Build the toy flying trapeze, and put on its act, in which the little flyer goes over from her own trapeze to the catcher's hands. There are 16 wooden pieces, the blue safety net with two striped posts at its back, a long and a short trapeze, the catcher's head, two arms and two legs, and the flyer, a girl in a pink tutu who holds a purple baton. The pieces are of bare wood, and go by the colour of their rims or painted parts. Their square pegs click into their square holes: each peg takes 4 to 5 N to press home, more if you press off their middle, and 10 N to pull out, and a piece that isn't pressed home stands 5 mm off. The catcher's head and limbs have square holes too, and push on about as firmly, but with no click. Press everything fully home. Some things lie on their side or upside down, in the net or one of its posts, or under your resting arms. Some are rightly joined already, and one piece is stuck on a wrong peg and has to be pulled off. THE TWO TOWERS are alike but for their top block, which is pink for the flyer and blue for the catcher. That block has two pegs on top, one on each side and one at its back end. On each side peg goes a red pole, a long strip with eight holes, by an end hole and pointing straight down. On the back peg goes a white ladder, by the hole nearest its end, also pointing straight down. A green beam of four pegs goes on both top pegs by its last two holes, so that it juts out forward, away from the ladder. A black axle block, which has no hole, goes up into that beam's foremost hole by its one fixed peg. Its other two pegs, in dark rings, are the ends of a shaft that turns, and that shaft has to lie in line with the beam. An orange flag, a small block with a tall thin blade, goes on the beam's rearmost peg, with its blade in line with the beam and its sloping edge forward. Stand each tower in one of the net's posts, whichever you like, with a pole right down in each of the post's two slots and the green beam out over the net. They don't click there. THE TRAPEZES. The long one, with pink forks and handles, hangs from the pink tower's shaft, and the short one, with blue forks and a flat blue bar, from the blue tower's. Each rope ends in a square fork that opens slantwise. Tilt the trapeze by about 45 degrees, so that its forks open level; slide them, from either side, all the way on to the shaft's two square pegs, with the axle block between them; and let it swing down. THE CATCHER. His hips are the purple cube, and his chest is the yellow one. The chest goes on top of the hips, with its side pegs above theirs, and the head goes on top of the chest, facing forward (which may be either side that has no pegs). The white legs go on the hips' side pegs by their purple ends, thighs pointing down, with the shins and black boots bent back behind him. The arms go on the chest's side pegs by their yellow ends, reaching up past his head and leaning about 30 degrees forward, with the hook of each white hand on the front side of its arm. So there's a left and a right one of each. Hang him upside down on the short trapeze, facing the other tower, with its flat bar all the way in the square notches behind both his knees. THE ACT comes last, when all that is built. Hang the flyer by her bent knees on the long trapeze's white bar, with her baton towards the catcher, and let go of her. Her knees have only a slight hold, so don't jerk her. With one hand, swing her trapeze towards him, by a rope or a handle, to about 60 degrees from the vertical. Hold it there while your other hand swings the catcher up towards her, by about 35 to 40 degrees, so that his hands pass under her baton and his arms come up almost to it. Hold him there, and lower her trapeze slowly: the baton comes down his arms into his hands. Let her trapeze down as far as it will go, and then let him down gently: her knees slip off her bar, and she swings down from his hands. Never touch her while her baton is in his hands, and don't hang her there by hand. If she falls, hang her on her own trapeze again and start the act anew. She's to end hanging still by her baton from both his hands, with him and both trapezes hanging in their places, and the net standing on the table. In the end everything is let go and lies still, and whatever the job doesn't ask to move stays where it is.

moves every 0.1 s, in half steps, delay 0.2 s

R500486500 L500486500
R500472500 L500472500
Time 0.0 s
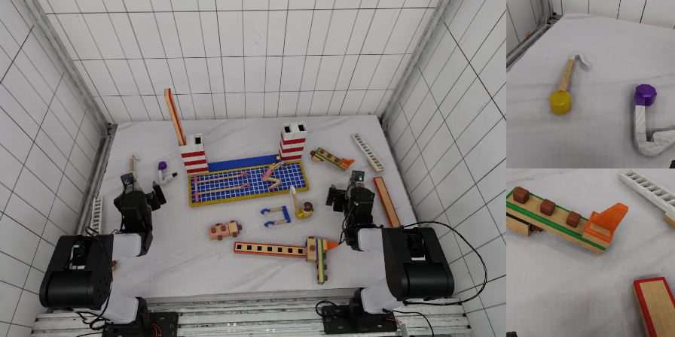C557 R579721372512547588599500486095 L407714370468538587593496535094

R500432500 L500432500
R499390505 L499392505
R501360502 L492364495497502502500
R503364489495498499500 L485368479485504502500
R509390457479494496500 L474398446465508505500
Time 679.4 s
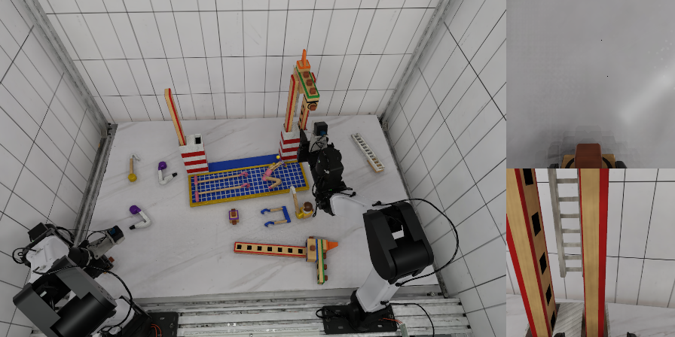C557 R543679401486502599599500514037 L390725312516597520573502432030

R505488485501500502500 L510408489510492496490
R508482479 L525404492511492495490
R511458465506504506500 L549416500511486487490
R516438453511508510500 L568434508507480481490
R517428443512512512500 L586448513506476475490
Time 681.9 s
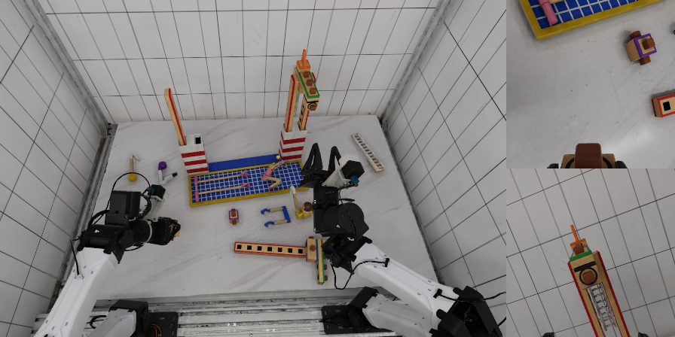C557 R542639351505468594591541509053 L448699332543578546590464477030

R501482422502496529500 L558430572530466465490
R503490428498496527500 L552430569529468466490
R496500432493492523508 L554424565528470464490
R486506436487488522508 L557418563528470462490
R486510446486488516500 L551420556526474463490
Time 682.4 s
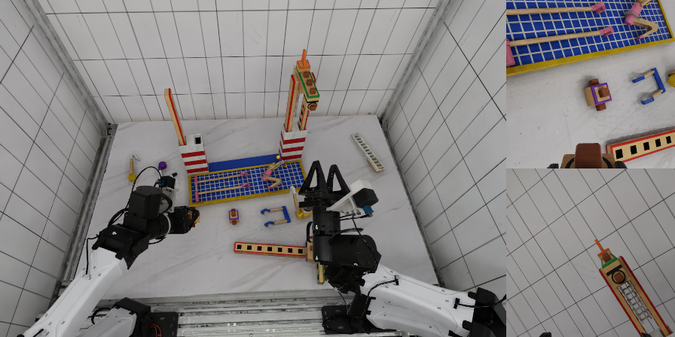C557 R539635336503467594580557518057 L460693338549567556586451484030

R478518448483486510500 L551414553527474460490
R468524447483482506500 L552410550528474457490
R467524454483482503500 L547416546527478460490
R461528456483482499505 L544414541526478458490
R454532455484480496505 L541410540525478457490
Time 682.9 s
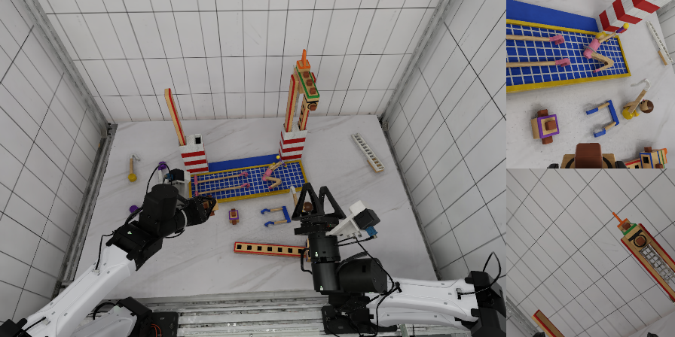C557 R531638322489476596568569525062 L474684343557551565574434487030

R447532452484478493500 L542408535525480457490
R437534459483480499500 L545402531525480452490
R430532466482482504500 L546398528523480449490
R436524476485486507500 L537404526522482451490
R459508506487496517500 L537398522522482447490
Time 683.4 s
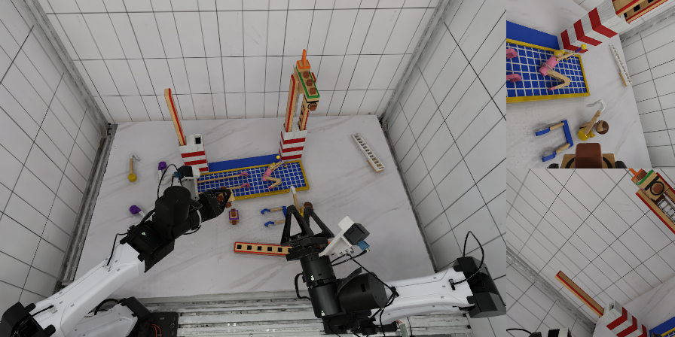C557 R521643314476485596562574527065 L484677345562536569560421487030

R482500536486506527500 L540388520520482441490
R501488551488512533500 L545382512520482436490
R506486552491510531500 L543380509519484432490
R500492535495504519500 L535376507517482429490
R497492525498500513500 L529372506517484424490
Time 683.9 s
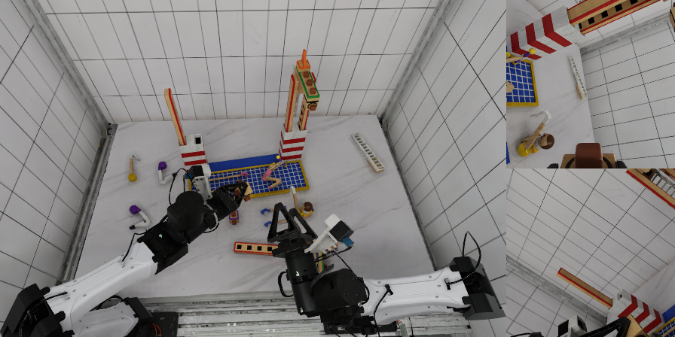C557 R518644320484490598549586517065 L498668344567516572536408486031

R493490511500496507500 L524374502514484423490
R493488507 L520376497513486422490
R492488502 L515380493513486422490
R495486503 L505384492512486424490
R495486503 L493394497511486434490
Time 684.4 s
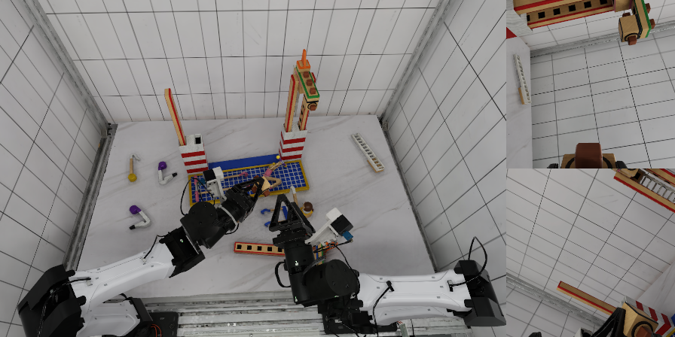C557 R518645322485490598544589515065 L507659342567495574507401487031

R495486503 L486400497510488440490
R497486502 L484406496509488443490
R497486502 L487414494509490445490
R497486502 L487422494507492451490
R497486502 L485426495506492452490
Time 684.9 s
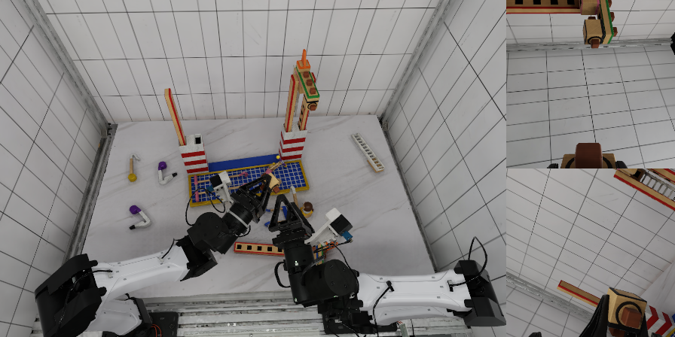C557 R518645322485490598544589516065 L511653340562479575483402486031

R497486502 L482426494506492452490
R498486504 L484430496507492454490
R499490503 L482436497506492459490
R500496500 L480440498505490462490
R500498500 L478442499506490468490
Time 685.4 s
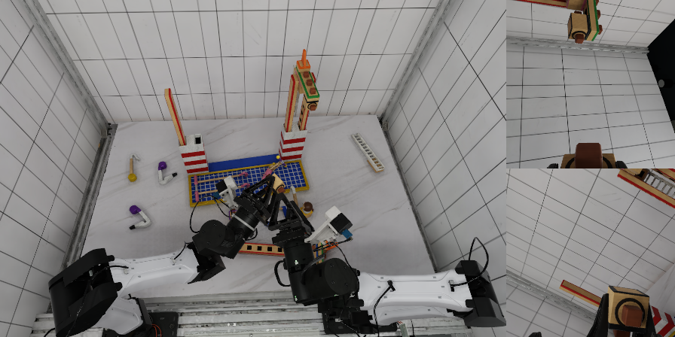C557 R518643322484490598544588517065 L513651338558470576468406487031

L478444502507492473490
L477448505507492477490
L479448504506492480490
L479452504506492480490
L479452504506492480490
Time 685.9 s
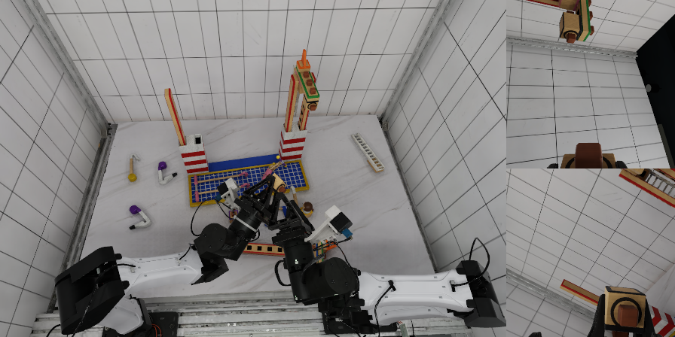C557 R518644322483490598544588517065 L513650338556467576463408487031

L480454503506492482490
L482456504506494482490
L482456504506494482490
L483456503506494482490
L483456503506494482490
L483456503506494482490
L483456503506494482490
L483456503506494482490
L483462503505494485490
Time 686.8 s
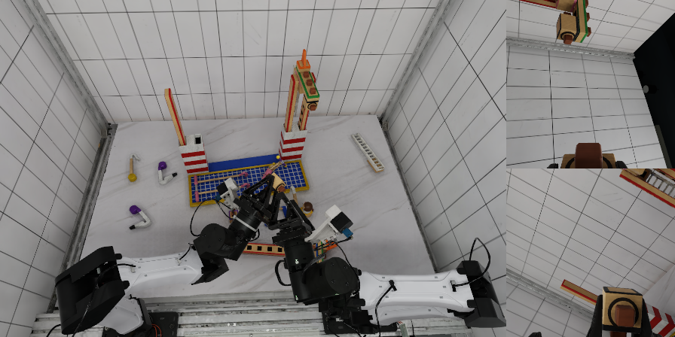C557 R518643322483490598544588517065 L512649338555465576462409486031

L488476503504496491490
L492490502
L495496503
L497498502
hold
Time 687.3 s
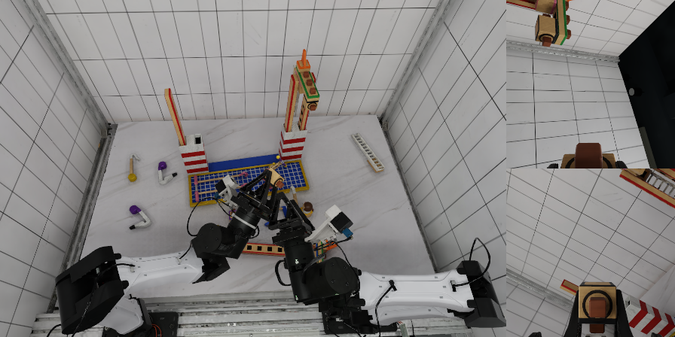C557 R518643322483490598544588517065 L511644338551460576456412483031

hold
R498500508 L500498500
R496500516 L502500499
R493500523
R490502522
R486504520
R484508517
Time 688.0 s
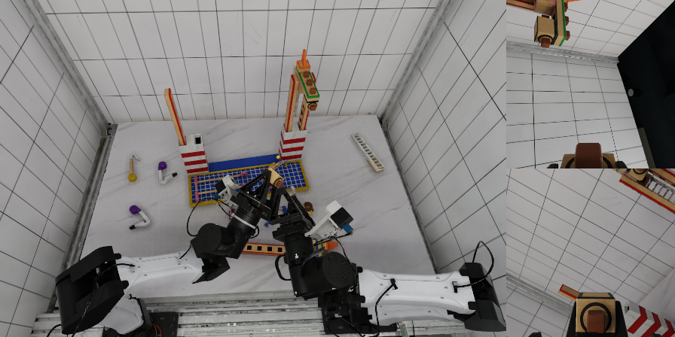C557 R518642326485489598545588517065 L511644338551460576456412483031

R486508511
R486508511
R487508513
R488506512
R490508506
